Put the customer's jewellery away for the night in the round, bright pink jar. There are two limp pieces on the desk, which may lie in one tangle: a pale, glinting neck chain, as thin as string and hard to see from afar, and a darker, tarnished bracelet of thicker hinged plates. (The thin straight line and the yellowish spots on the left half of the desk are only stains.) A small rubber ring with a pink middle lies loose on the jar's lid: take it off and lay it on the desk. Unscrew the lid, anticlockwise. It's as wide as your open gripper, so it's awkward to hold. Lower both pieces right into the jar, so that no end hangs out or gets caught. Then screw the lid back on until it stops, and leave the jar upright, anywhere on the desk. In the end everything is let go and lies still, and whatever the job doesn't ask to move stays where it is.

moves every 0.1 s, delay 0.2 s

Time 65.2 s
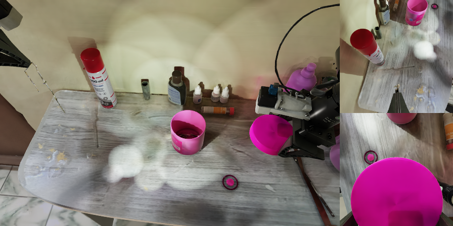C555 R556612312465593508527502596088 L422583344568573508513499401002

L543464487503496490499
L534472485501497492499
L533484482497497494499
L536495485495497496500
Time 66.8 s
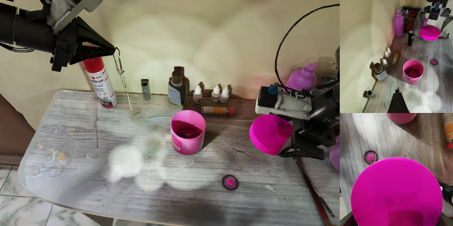C555 R556612312465593508527502596088 L473571337584550520521504402002

L532501488497492494499
L533502490497492494499
L534506492497491494500
L529510494496492496499
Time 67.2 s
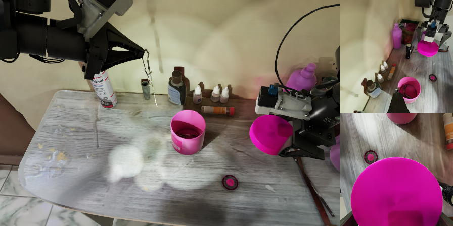C555 R556612312465593508527502596088 L486569334588542523524503403002

L528517496495492498499
L529518499495492498500
L527518498496493497499
L522518498496493498499
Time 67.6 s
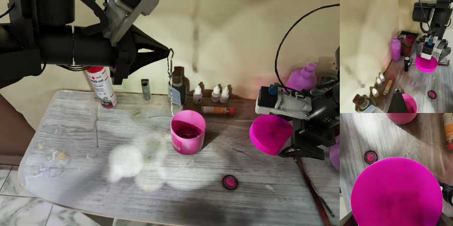C555 R556612312465593508527502596088 L498567331590534527528502404002

L512530499497494500499
L506541500497495501500
L501554500496496502499
L499560500496496503499
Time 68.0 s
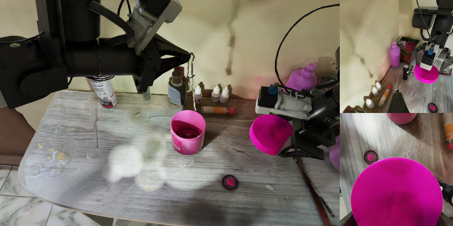C555 R556612312465593508527502596088 L506570330591529529530501405002

L498555498496497504499
L499551498494497511499
L501547498492498517500
L503543499492498520499
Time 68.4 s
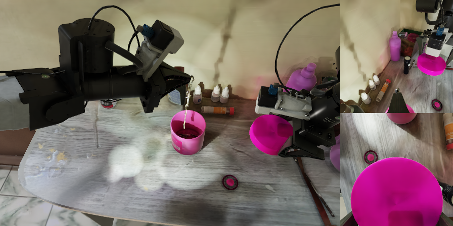C555 R556612312465593508527502596088 L506585330590532530532500405002

L507531503496499519499
L508524505498499518500
L508524505499499518500
L507527505498500519499
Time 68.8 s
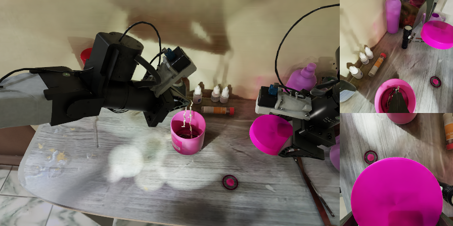C555 R556612312465593508527502596088 L506602329578557525534494406002

L507529505498500520499
L507529506498500520499
L507528505498500519499
L506518504500500513500
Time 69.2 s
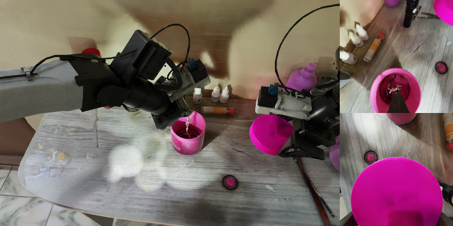C555 R556612312465593508527502596088 L507613330563576518534495406002

L504515504501500511499
L502513503501500511499
L502514503500500511499
L502515502500500510500
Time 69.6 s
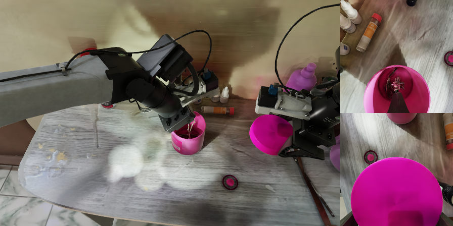C555 R556612312465593508527502596088 L508621330549586514535495406002

L501513501501500508499
L502510501501500507499
L501508500501501506500
L502509501501501506500
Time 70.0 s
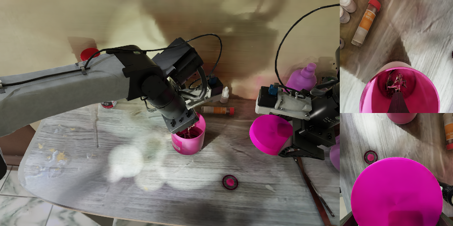C555 R556612312465593508527502596088 L508625331540591511535496407002

L501510500501501507499
L501509500501501506499
L502506500502501504499
L501503500502500502499
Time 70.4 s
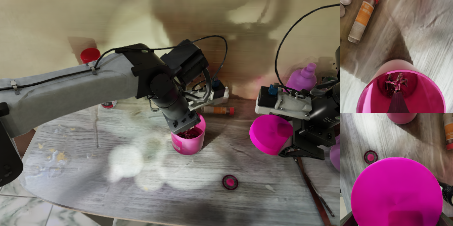C555 R556612312465593508527502596088 L508628331534594509535496406002

hold
hold
hold
hold
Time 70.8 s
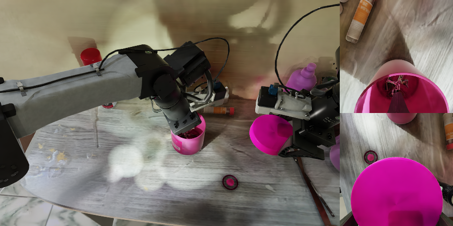C555 R556612312465593508527502596088 L508629331533594509535497406002

hold
hold
hold
hold
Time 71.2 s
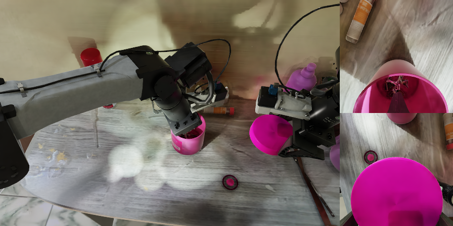C555 R556612312465593508527502596088 L508629331532594510535498406002

hold
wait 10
L500501499500500500516
L500500499500501500516
L499501499500501500511
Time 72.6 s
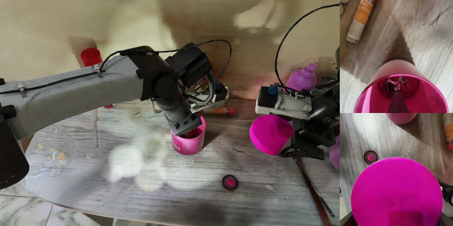C555 R556612312465593508527502596088 L508629331532594511535499406004

hold
hold
hold
hold
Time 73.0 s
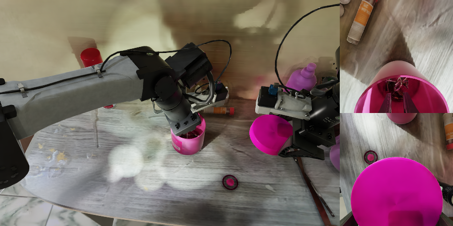C555 R556612312465593508527502596088 L508629331532594511535499406016

hold
L500483500
L500468500
L503463502
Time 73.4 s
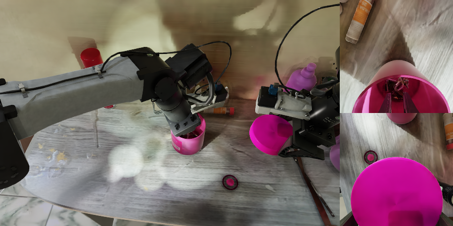C555 R556612312465593508527502596088 L508629331532594511534499406016

L504458504504499493500
L496460500504499492500
L491459498503500492500
L483459495506500484500
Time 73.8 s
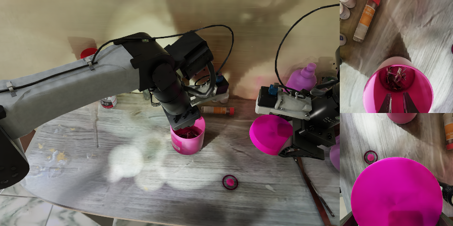C555 R556612312465593508527502596088 L507622330531595510534499406016

L477465493509500477500
L464476487508500477500
L459483488507499478500
R489501506500494500490 L460488489506499478500
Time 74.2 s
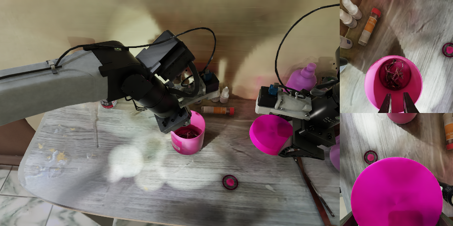C555 R556612312465593508527502596088 L504616327547587517533501406016

R479502512500488500490 L462491488506500479500
R469502519500482499490 L471497490506501479500
R464502524501478499490 L479503493506501479500
R474501519501484499490 L486505495502501485500
